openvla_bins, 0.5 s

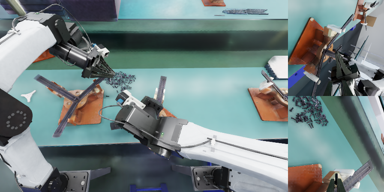R 8 13 479, -4 -52 85, 55 -72 -42, 5. L -124 -82 452, 84 40 38, 54 -49 -68, 14. Camera 586, 2 -47 -88

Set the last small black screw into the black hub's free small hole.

143 152 127 66 101 133 0 128 128 128 127 128 128 36
